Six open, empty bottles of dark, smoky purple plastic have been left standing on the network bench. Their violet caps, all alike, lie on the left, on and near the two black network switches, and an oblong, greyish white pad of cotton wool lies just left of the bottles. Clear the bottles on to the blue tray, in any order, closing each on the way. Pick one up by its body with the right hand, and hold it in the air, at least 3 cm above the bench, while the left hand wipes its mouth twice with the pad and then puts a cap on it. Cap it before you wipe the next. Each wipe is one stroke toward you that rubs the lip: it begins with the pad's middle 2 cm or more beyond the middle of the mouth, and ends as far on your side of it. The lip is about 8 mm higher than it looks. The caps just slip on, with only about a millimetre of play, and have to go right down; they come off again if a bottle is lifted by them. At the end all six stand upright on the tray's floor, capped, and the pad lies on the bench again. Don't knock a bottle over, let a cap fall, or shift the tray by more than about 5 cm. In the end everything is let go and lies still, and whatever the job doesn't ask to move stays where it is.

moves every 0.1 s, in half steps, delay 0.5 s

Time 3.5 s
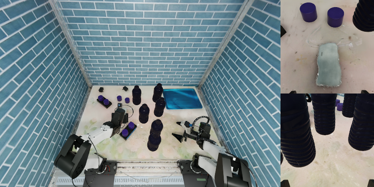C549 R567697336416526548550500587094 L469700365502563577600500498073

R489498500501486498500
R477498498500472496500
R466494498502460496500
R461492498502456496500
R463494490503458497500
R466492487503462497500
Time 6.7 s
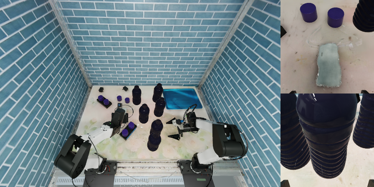C549 R553697333404528500500501600094 L469700366501563578600500499073

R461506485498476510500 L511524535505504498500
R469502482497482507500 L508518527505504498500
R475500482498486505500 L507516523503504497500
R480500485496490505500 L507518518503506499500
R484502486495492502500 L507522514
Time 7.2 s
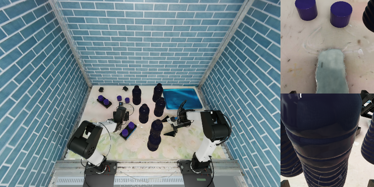C549 R544700336404522481481500598094 L469710375499565576600501501073

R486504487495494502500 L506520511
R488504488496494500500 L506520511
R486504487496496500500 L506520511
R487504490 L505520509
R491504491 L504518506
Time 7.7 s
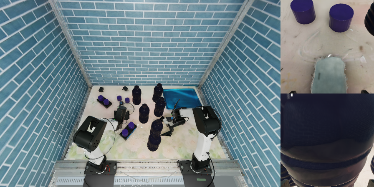C549 R537701335406517470470498595094 L469713379500563578600500501073

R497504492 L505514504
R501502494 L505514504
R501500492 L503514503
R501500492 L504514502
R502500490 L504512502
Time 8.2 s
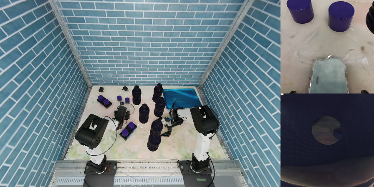C549 R534701334407516467466498594094 L470715380500563578600500500073

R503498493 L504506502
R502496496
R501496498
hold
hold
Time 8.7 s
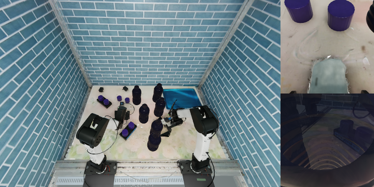C549 R534702334407516467467500594094 L470716380501563578600500499073

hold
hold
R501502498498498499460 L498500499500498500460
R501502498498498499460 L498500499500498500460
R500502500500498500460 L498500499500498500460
